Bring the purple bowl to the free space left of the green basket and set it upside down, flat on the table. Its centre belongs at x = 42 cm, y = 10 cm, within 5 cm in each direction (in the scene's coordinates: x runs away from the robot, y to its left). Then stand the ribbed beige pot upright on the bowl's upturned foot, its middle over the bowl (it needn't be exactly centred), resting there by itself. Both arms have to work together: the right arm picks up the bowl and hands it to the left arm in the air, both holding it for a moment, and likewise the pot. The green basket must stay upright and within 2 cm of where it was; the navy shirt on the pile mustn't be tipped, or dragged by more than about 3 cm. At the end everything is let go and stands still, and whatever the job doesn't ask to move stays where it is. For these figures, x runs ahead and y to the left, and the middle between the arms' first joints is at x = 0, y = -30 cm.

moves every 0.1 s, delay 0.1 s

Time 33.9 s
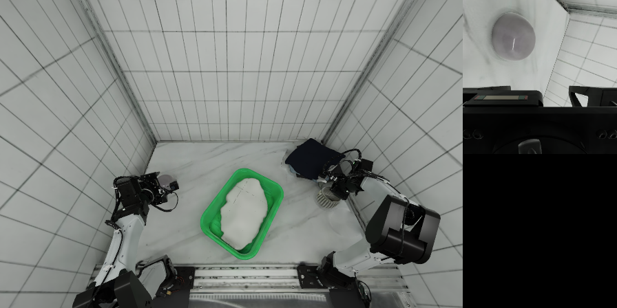C549 R625684348498591541439531427010 L425658344507555583474421555091

R493439507517500492491 L529493513506500489500
R493439507517500492491 L532491513506500488500
R492442506516500493491 L534490513506500487500
R486447512514501495491 L536488512506500486500
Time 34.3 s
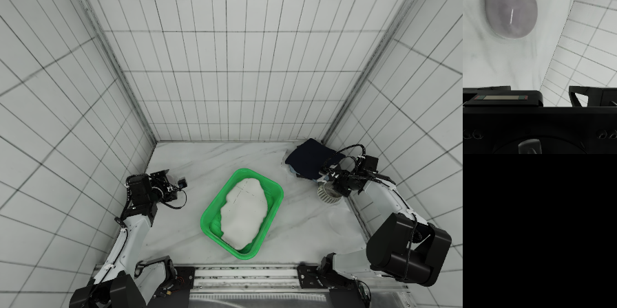C549 R622670348503585552442544431010 L435657347515551585469421553091

R480449518513501497491 L537487511507500484500
R480452522512501498491 L534488509506500485500
R478452527512502500491 L531488507505499485500
R476453530511503501491 L530487506505499485500
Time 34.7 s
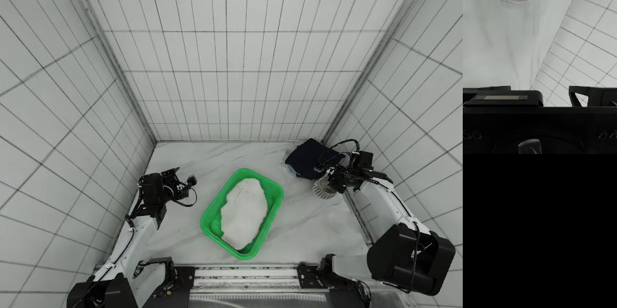C549 R614663351502583556443547432010 L447655349524545586461423551091

R471457532509502502491 L531487505505500485500
R479466527508502502491 L522489504504500488500
R479471525507503503491 L522488503504500488500
R476472524506504504491 L524488502503500488500
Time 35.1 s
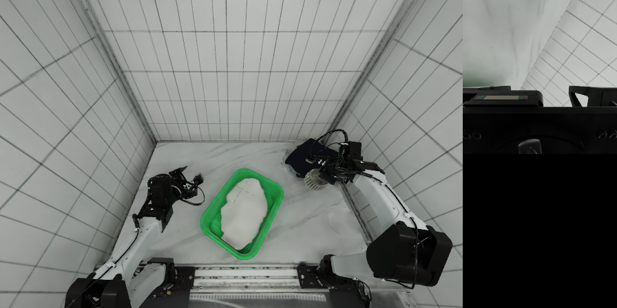C549 R604657358499581558443547433010 L456653350531539587453427549091

R469468528507503504491 L531489500503502486500
R474467526508502503491 L523490501503501488500
R474468523508503504491 L521490500502500488500
R472469521507503504491 L523489499502501487500
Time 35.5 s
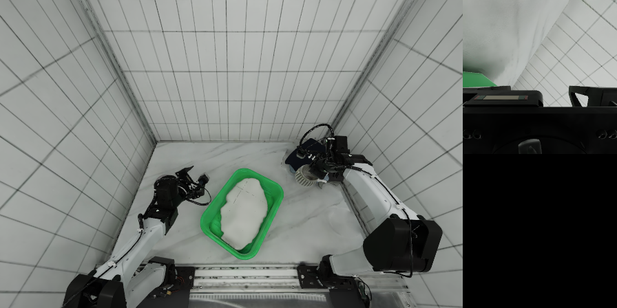C549 R593656362496582557441544432010 L464651349537534586447431550091

R466468523507503505491 L528489497502502486500
R471469521508502504491 L521491498502501489500
R471470519508503505491 L520490498502501488500
R469470518508503505491 L522489497501502487500
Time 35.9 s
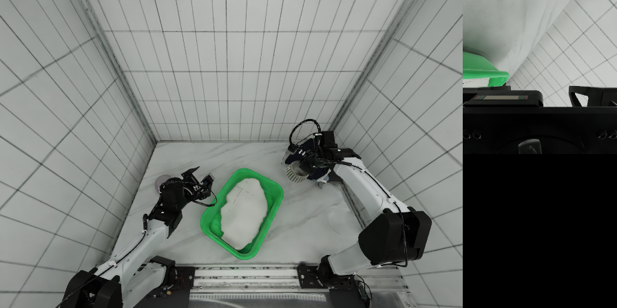C549 R582654366493583556440541432010 L472649347543529585442436551091

R463468520508503505491 L527489494501503486500
R469469518508502505491 L521491496501502489500
R468469516508502505491 L519491495500502488500
R467470514507503506491 L519491494500502488500
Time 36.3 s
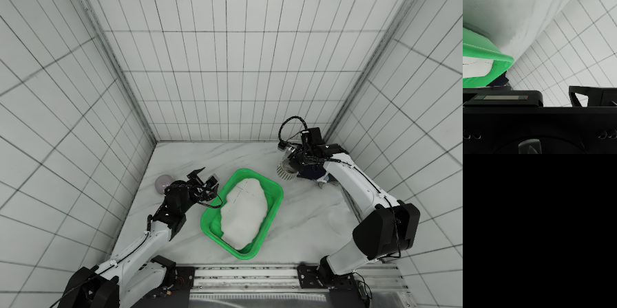C549 R571652368490583555439538431010 L479647345549523584438442553091

R461469514508503506491 L524490492500503486500
R467470513508502506491 L520491494500502489500
R467471511508503506491 L518490494500502488500
R466470510507503506491 L519490493499502488500
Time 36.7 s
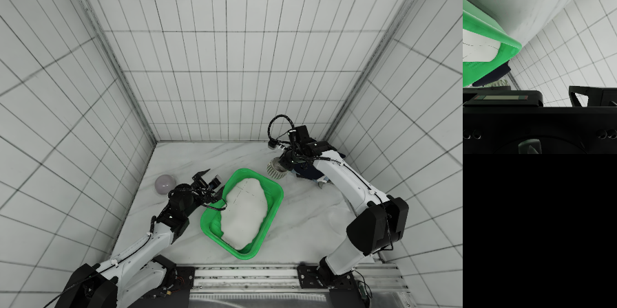C549 R559651369487583554438536430010 L485645341555519581434449556091

R460469511508503507491 L522491490499504487500
R466470510508502507491 L518492493499503489500
R466471507507503507491 L516493497499502490500
R466471506507503507491 L516494500499501490500
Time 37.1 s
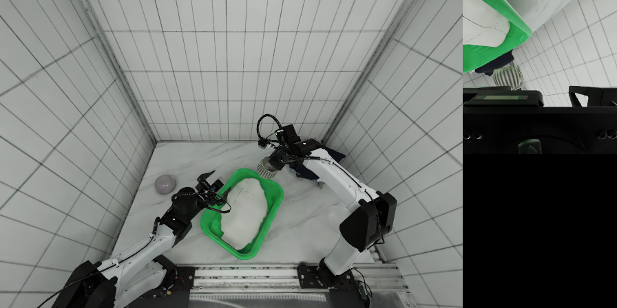C549 R547650368484583554437533430010 L490644338560514579432456559091

R460470506507503507491 L519494499499502490500
R466471505508502507491 L515494500500501492500
R465472503507503508491 L514493506500501494500
R468472502507503508491 L514494511501500495500
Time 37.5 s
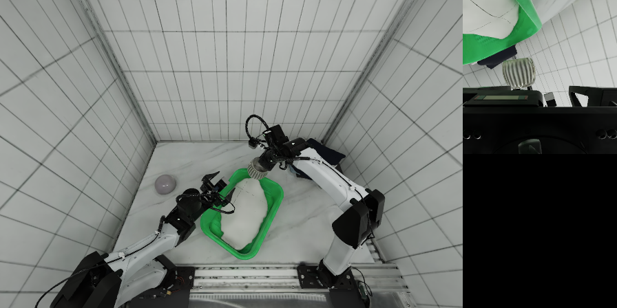C549 R536649366481583553436530429010 L495644337563512577431462562091

R467470504508504508491 L515494513501500496500
R468471504508503507491 L516488512502500495500
R477471505508503507491 L512481510504500494500
R483472507508503506491 L512481511505500495500
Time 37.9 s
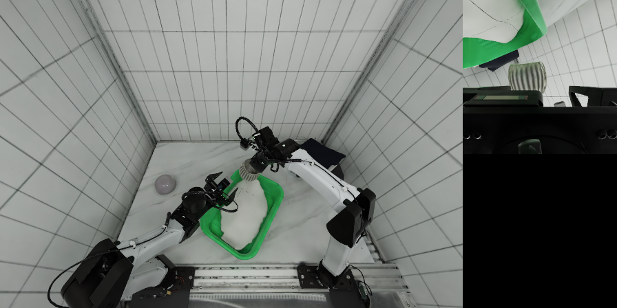C549 R527649364479583552435528430010 L498647340563514577431464563091

R486472507508503506491 L512484513504500496500
R485472508508503506491 L513487513503500497500
R484472507508502506491 L512487512503500497500
R485472507508501506491 L511487510503500496500
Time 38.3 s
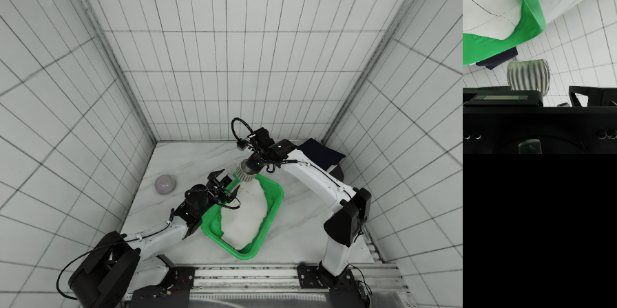C549 R523648363479583552434527430010 L500646343563513577431465563091

R487472508508501506491 L511487509503500496500
R490472509508502506491 L511487510503500497500
R492472510508502506491 L511487510503500497500
R493472510508502506491 L510487510503500497500
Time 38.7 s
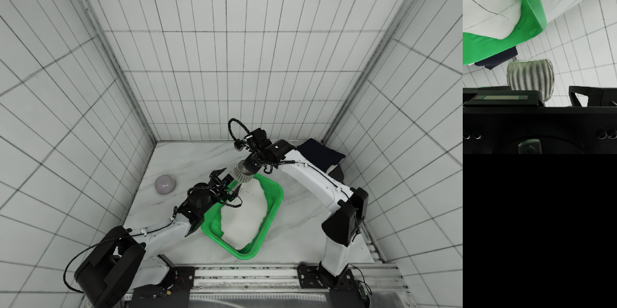C549 R521648362479583552433526430010 L502646344563513577431465563091

R494472511509501505491 L509488507503500497500
R494472511509501505491 L507489505503500497500
R494472511509501505491 L507488504503500497500
R495475510508501505491 L506488504503500497500
